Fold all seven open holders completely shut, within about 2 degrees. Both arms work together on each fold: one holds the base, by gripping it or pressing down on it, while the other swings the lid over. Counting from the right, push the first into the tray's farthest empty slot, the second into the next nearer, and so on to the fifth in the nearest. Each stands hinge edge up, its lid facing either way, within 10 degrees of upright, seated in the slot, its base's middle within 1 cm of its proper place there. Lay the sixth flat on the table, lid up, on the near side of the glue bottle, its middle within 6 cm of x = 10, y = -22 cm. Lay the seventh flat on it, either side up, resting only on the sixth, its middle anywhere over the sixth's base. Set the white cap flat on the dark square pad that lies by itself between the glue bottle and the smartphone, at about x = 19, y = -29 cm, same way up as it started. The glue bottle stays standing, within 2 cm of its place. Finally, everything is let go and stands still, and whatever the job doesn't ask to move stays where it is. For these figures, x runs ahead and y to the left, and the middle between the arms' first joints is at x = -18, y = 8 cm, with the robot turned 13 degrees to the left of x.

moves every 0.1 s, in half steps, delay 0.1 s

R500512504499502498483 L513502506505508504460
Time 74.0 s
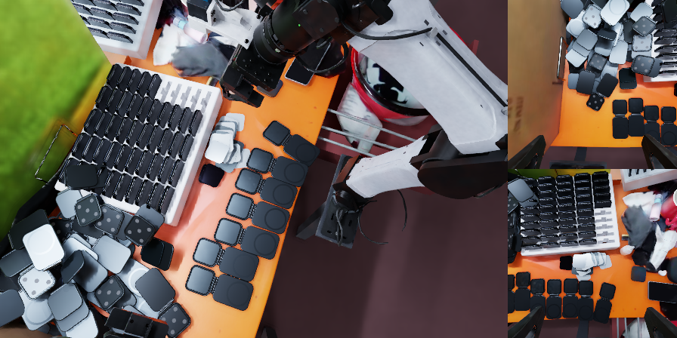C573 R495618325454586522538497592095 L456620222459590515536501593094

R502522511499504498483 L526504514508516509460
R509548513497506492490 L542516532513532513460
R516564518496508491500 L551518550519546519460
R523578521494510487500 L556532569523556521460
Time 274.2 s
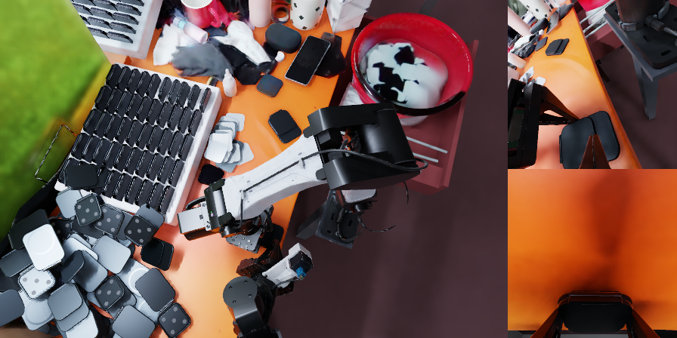C573 R505696270523597494535498594059 L512684263529551581570546446000

R509482499499498498491
R514462510501500497490
R517442520
R529428555499508498490 L499496503501500502500
R532422586498512501490 L499494503503500501500
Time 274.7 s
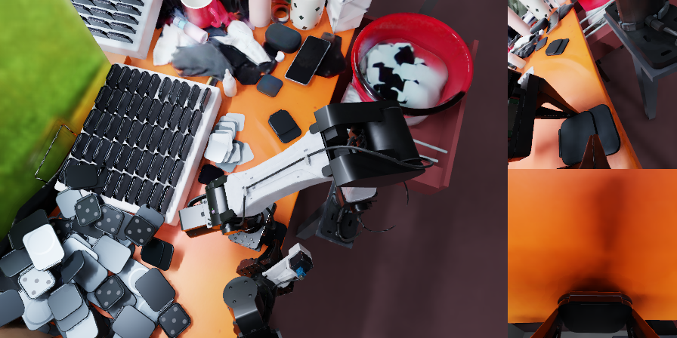C573 R507693272524597493537497593059 L512684263529551581570546446000

R540434617498520501490 L497480502506500501540
R551450634502522499490 L496466500507500503540
R557470640502524496490 L492448495509500503540
R552480640502524496490 L492440491507500503540
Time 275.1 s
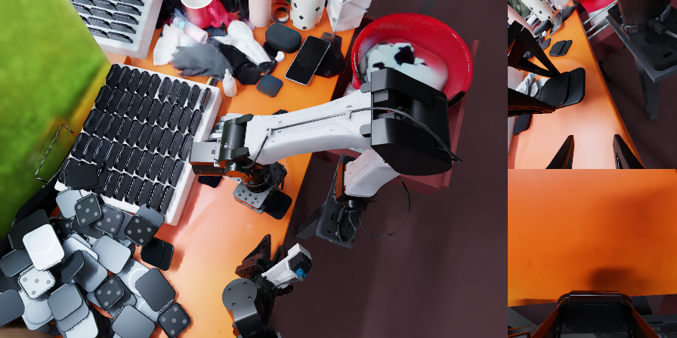C573 R510684290519597487555501583058 L511681263528549582570549447043

R548486641502526496490 L494442483500502500540
R543486644502526496490 L496448476493504497529
R533486640503526498490 L498462471490504495513
R526486633502524499490 L501474468486504493500
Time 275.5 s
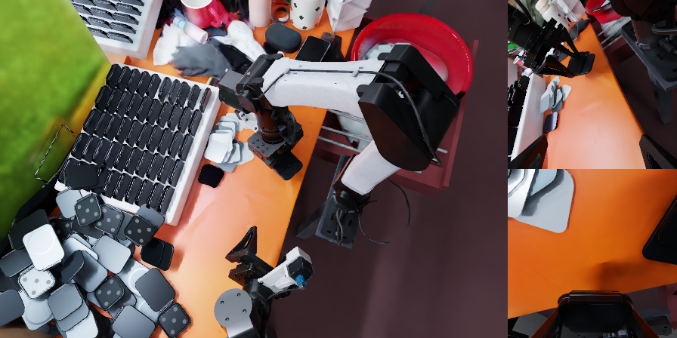C573 R517684313517597482575500567058 L508669262525545586569554452092

R524486608502516499490 L507486470483506492500
R521486589502512499490 L507488474485506491500
R517486560501506497490 L509492480487506491500
R514486543501504497490 L509496485490504492500
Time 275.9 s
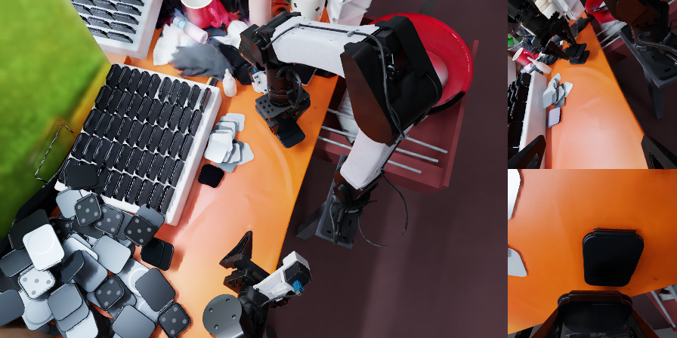C573 R520684331512597480585500553058 L507665259526549583570550449094

R509486525 L511498491494504494500
R508486512 L508494495
R507486507 L504490500
R506486506 L504488502
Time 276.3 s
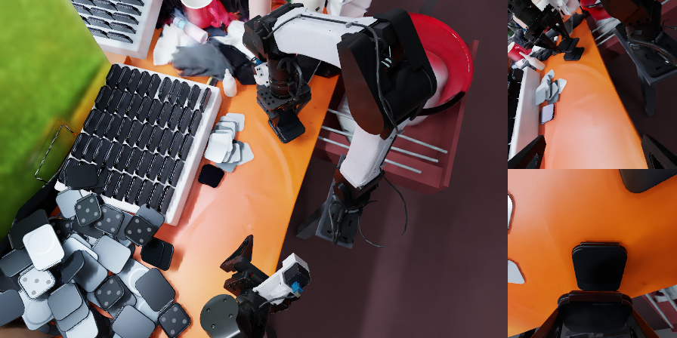C573 R521684335512597479586500551058 L507666257527552581571546446094

R504486507 L504486502
R504486507 L504488502
R504488507 L504488502
R504494502 L501492502
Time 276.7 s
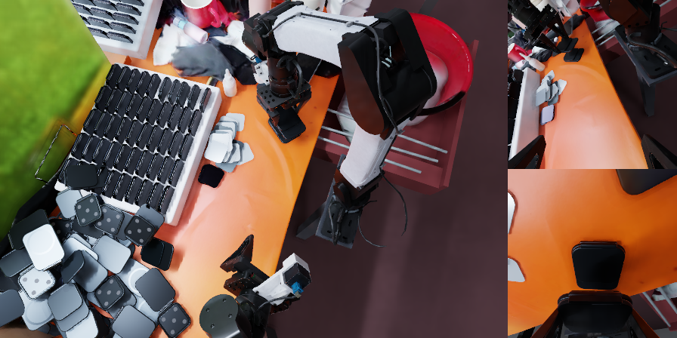C573 R521683335513597480585500552058 L507665257528551581571546446094

R504496500
hold
hold
hold
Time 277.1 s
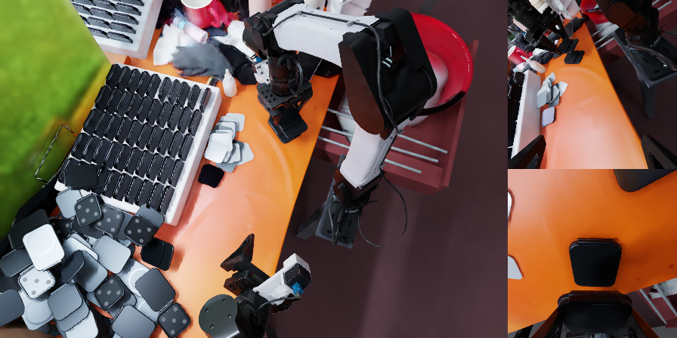C573 R522682335514597480585499553058 L508664257529551581570546446094

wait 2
R498508504
R496518505
R494528509
R490538511501498502490
R492542510
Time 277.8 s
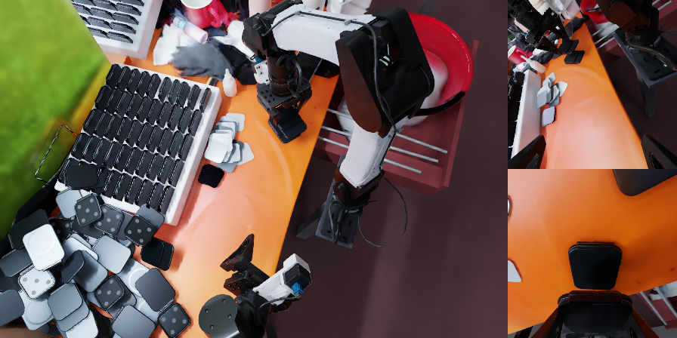C573 R521684336514597479585499553058 L508664257529551581570546446094

R493542507
R495540503
R498538501
R499534498
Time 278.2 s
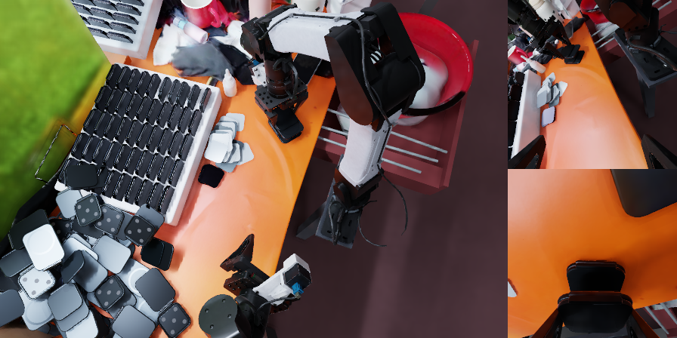C573 R520688338514597480584499554058 L508664257529551581570546446094

R501532497
R501526497
R502524496
R501518494
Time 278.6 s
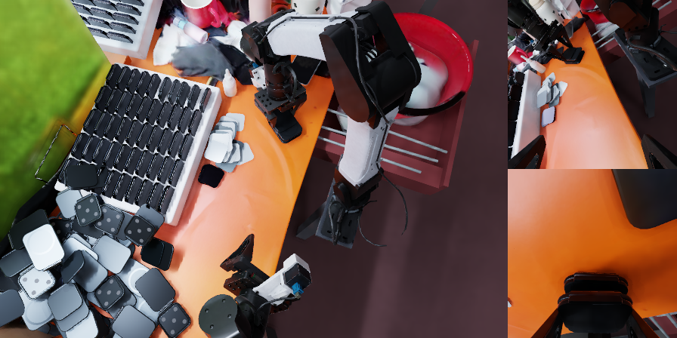C573 R520691338514597480584499554058 L508664257529551581570546446094

R503516493
R503514493500498500515
R505512492499498498515
R505510492499498498511
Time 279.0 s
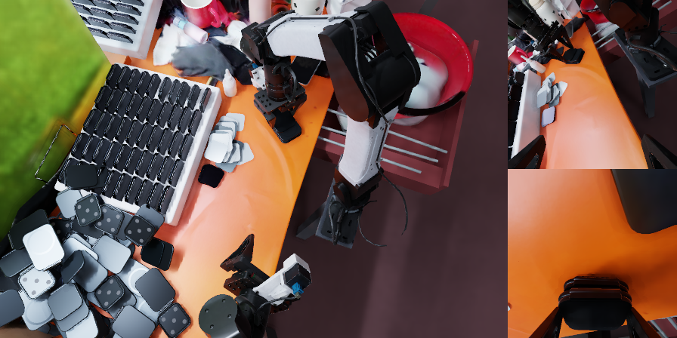C573 R520692338513597481584499554066 L508664257529551581570546446094

R503506493
R503490491
R505474492497500499500
R504446495499502498500
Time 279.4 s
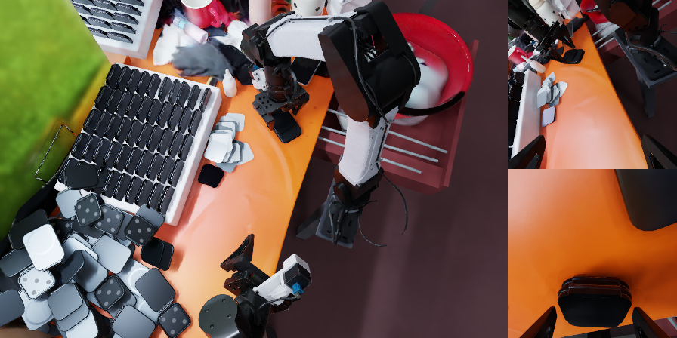C573 R520692338514597480584499554072 L508664257529551581570546446094

R501418502
R495408537516520502483
R496412564527538502483
R497440588533552503490
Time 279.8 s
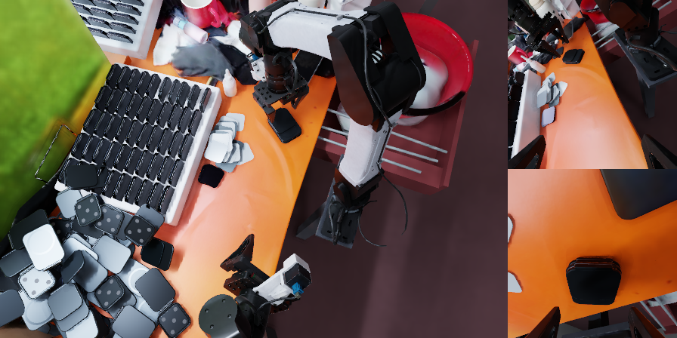C573 R519683341513598482586498552060 L508664257529551581570546446094

R496464600538558504500
R495478603538560504500
R491486608539560506500
R492490612539562506500
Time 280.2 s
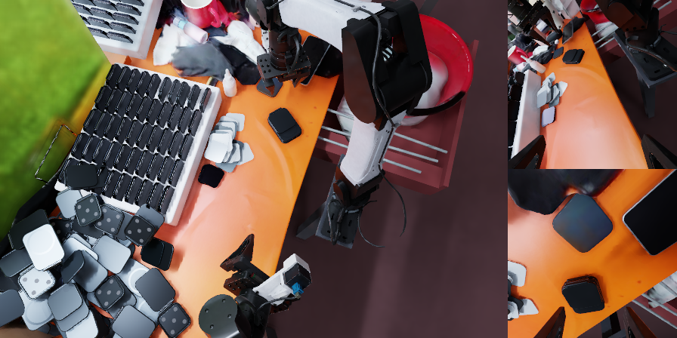C573 R519678354509600495596493527055 L508664257529551581570546446094

R491492615539562506500
R492490617539562506500
R492488620541562504500
R491488622542560506500
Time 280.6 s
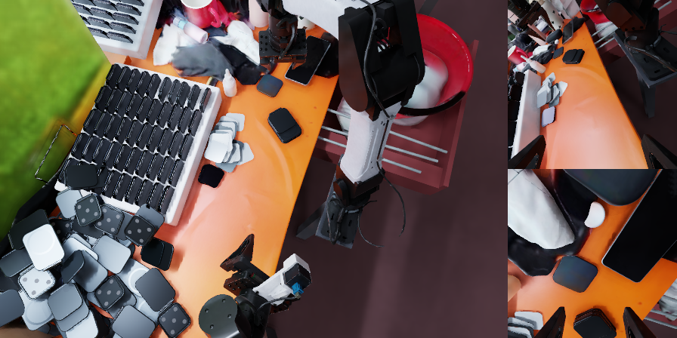C573 R519678369508599509600492498055 L508664257529551581570546446094

R489488624545560507500
R491504611540552507500
R491520596536542508500
R494532564523528506500
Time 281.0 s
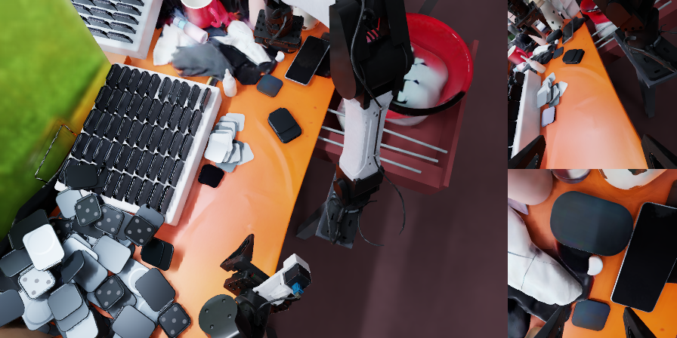C573 R517679383511597521596495473055 L508664257529551581570546446094

R497538540515516505500
R502534518507510500500
R505532504502506499500
R503522505503506498500
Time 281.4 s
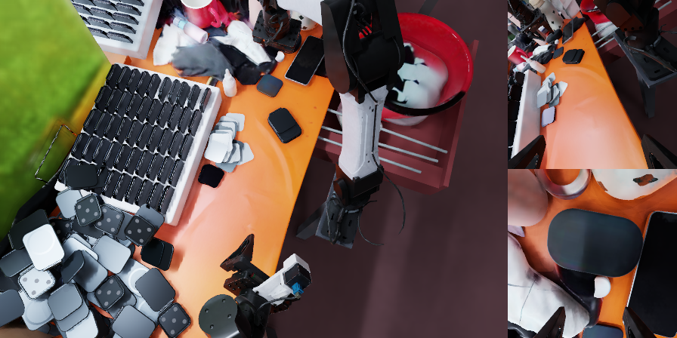C573 R517685387512596524594497466055 L508664257529551581570546446094

R503512508504506500500
R502504511506506498500
R500502512507506500500
R500504512506504501500
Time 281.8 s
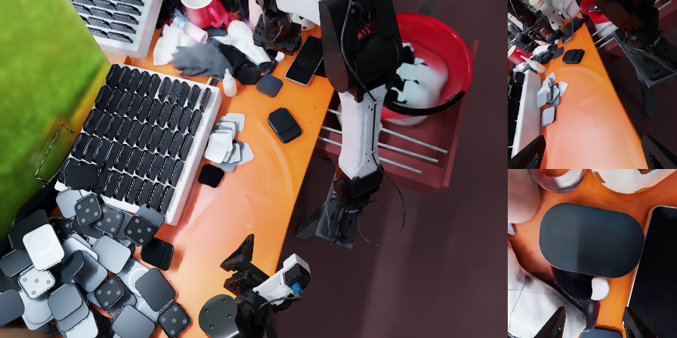C573 R518687387512596523594496466055 L508664257529551581570546446094

R500504512506504501500
R501502509
R502502506
R502502503
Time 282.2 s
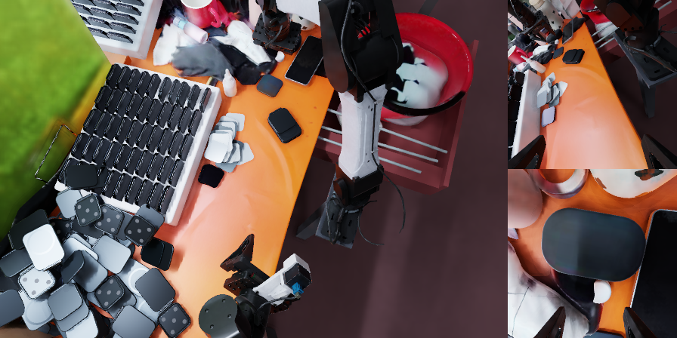C573 R517687388512596525593498465055 L508664257529551581570546446094

hold
hold
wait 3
R502504499499500498495
R505508497499500498495
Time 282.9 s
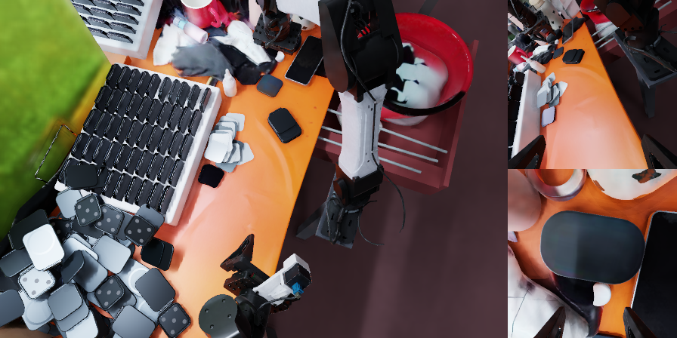C573 R518687388512596526593498464054 L508664257529551581570546446094

R506512494
R509514492
R505514497
R503512501
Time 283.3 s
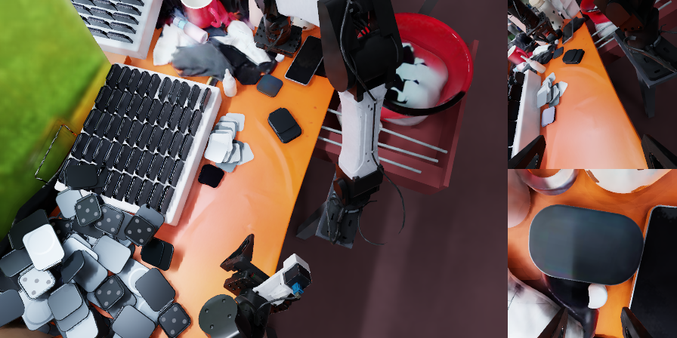C573 R519690387513596524593496463051 L508664257529551581570546446094

R499512506
R499516503
R499520503
R500520500
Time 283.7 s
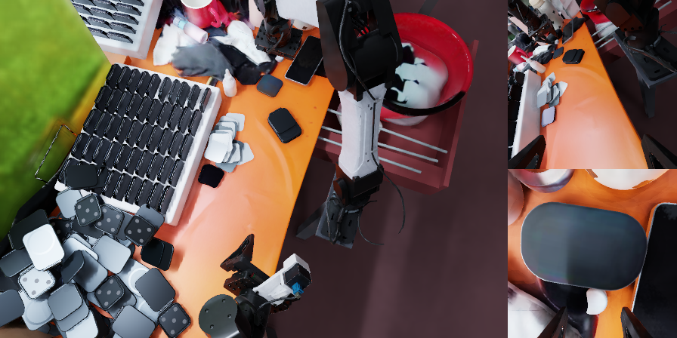C573 R519692387513596525593497463051 L508664257529551581570546446094

R498518501
R499518503
R499516503
R498518501
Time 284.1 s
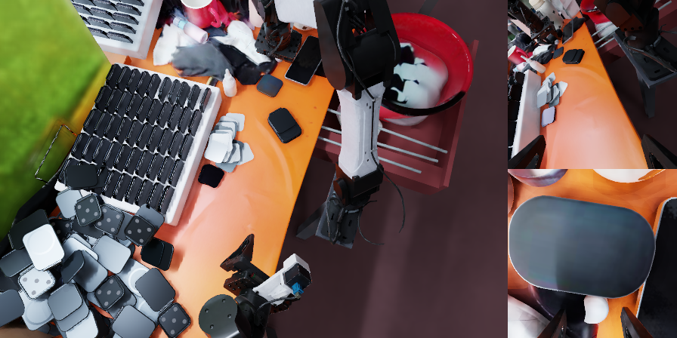C573 R519694387513596525593497463051 L508664257529551581570546446094

R500516500
R499514498
R499512498
R496512498
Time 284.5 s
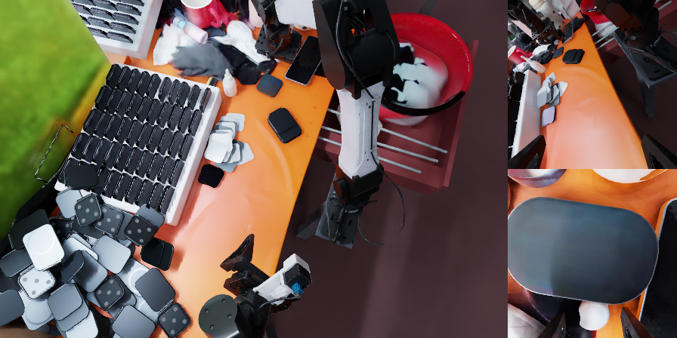C573 R519695387514596526593497463051 L508664257529551581570546446094

R496510498
R498508497
R498508497
R496506498
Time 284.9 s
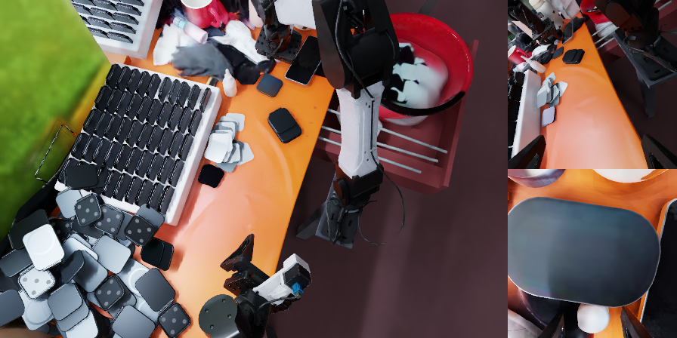C573 R519696387514596526593497463051 L508664257529551581570546446094

R497508495
R498508497
R498508497
R498508497
R498506497
R496506498
R498506497
R498508497498498501492
R497508495498498501492
R495508496498498501485
R495508496498498501489
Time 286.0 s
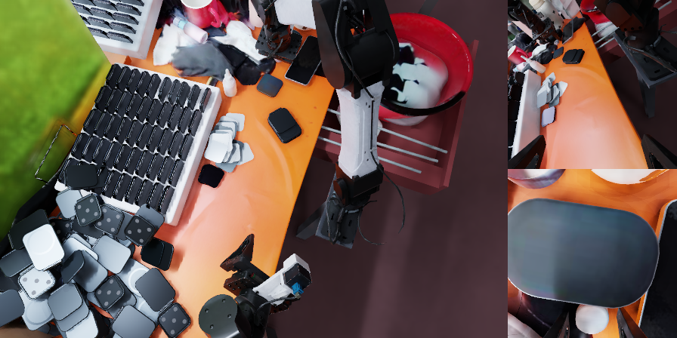C573 R520696388514595526593496463041 L508664257529551581570546446094

R495508496498498501482
R495508496497500502487
R497508495497500502492
R497506495497500502492
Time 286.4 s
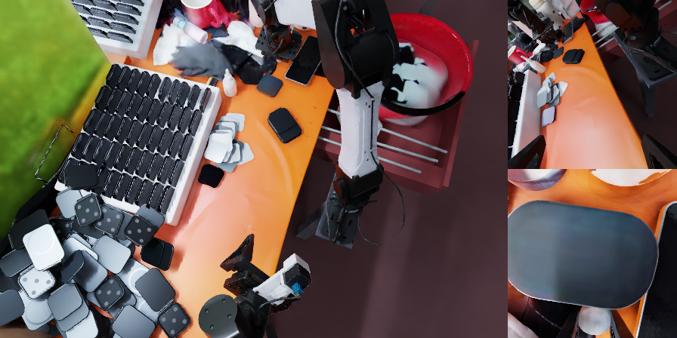C573 R520696388514595527593496463029 L508664257529551581570546446094

R494498494497500502493
R493490493
R496478493
R497468495
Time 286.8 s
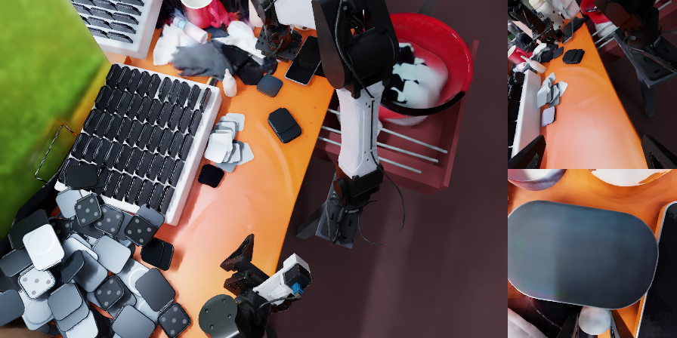C573 R520696388514595527593496463029 L508664257529551581570546446094

R496454498
R496442498
R499430503
R500422507
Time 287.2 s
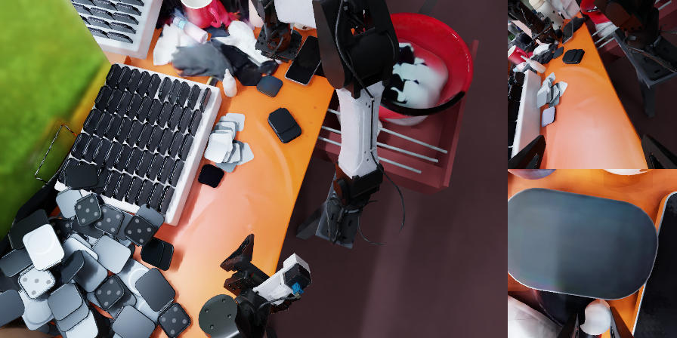C573 R519695386514597522593495463029 L508664257529551581570546446094

R495422492507498500490
R488420477510494501490
R484426460511492502490
R481434448511490502490
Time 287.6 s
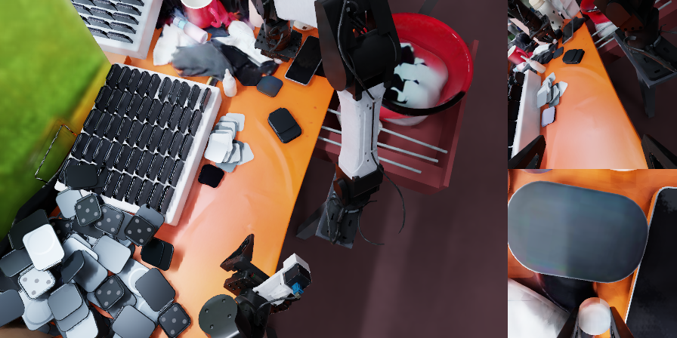C573 R519692383514597521594494465028 L508664257529551581570546446094

R482446447511490502490
R482452450511490502490
R481452453514492503490
R479450456515492505490
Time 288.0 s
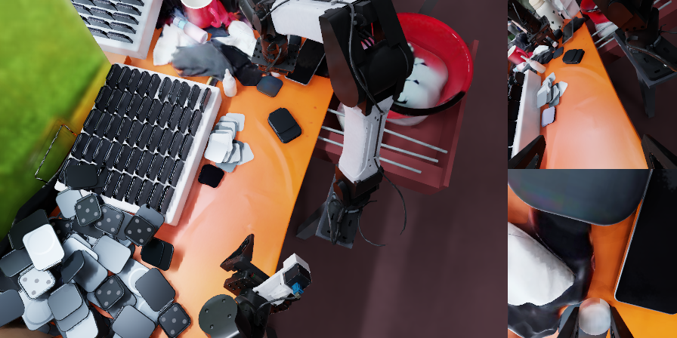C573 R517691372513597520596492472028 L508664257529551581570546446094

R481458467516494506490
R483466478516496506490
R488476493515500505490
R490480507515500505490
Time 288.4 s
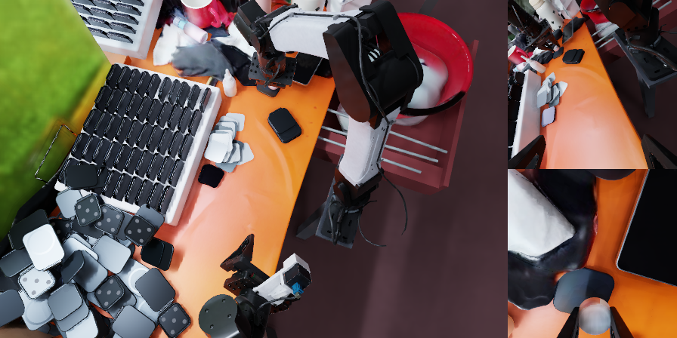C573 R515691363512597520597493477028 L508664257529551581570546446094

R491478515516502506490
R493476519515502505490
R494472516515502505490
R494468516514502503490
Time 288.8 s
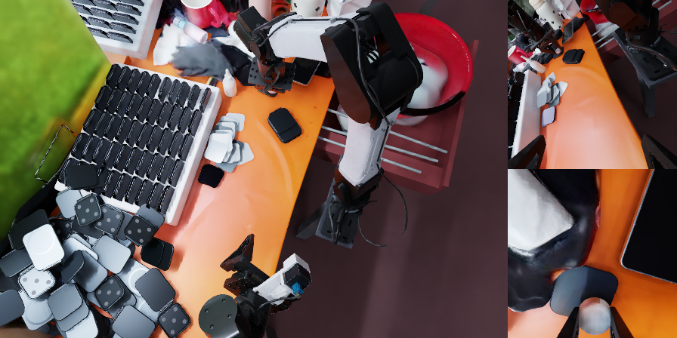C573 R514693363511597522597494478028 L508664257529551581570546446094

R495468515511502502490
R495466515511502502490
R495466515511502502490
R495466515511502502490
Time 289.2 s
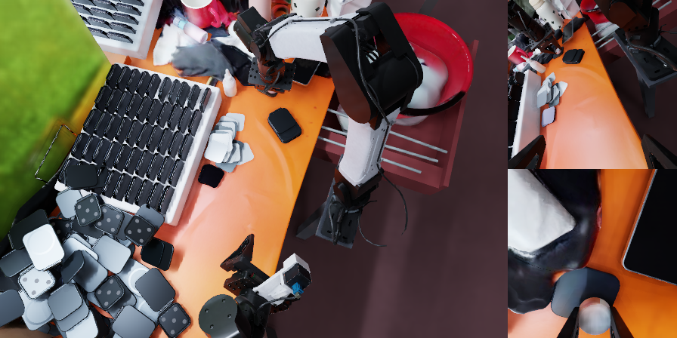C573 R514694363511597522597495477028 L508664257529551581570546446094

R497468514511502502490
R498476511507502500490
R498486508
R500496504
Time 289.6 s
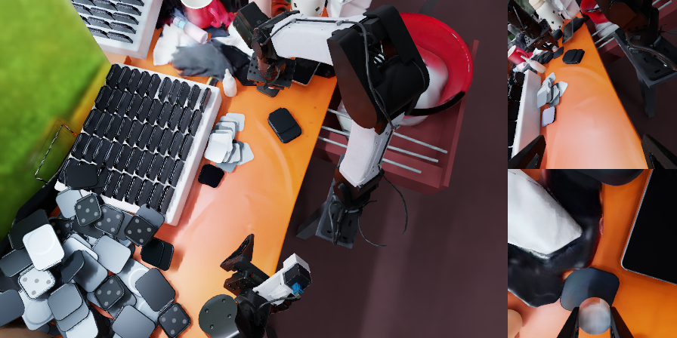C573 R513690364509596527597497476028 L508664257529551581570546446094

hold
R503504498
R502504499
R502504499
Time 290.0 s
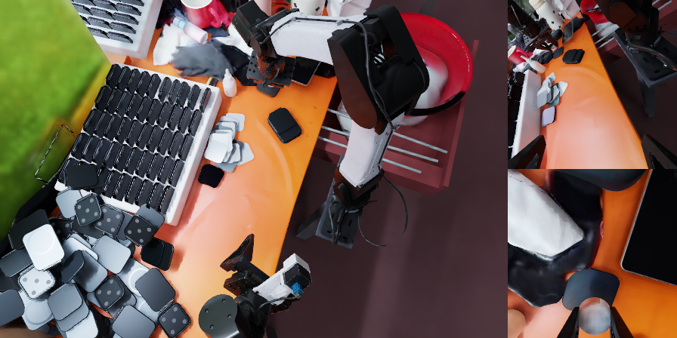C573 R513689365510596527597497476028 L508664257529551581570546446094

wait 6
R501516497
R499528498
R501536497
R504540495
R503536493
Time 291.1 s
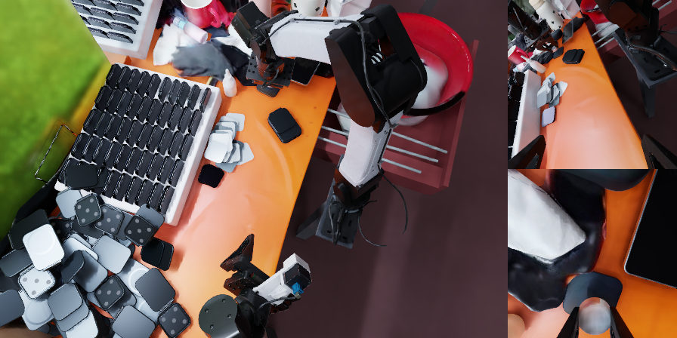C573 R513691365510596527597497476028 L508664257529551581570546446094

R502528496
R502524496
R503522493
R505520492
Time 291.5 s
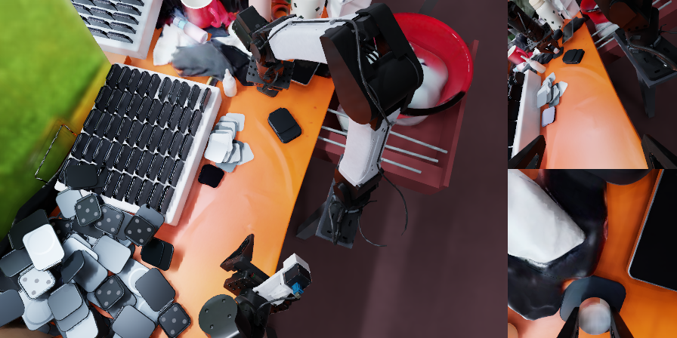C573 R513693365510596528597497476028 L508664257529551581570546446094

R505518492
R505516492497500499517
R506516491497500499517
R505510492497500499512
